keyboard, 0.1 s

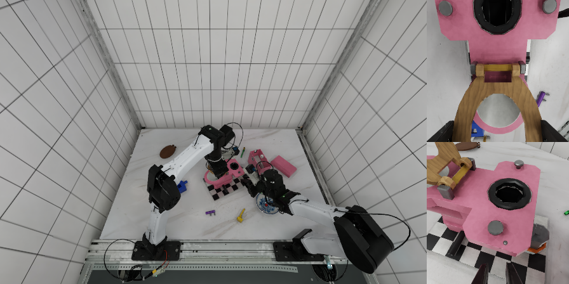R 150 776 408, -61 50 61, 71 2 70, 19. L 12 700 426, 7 100 4, 45 0 -89, 79. Camera 882, 0 76 64, 100 0 0

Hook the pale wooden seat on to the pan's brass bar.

L> d1 f1 x41
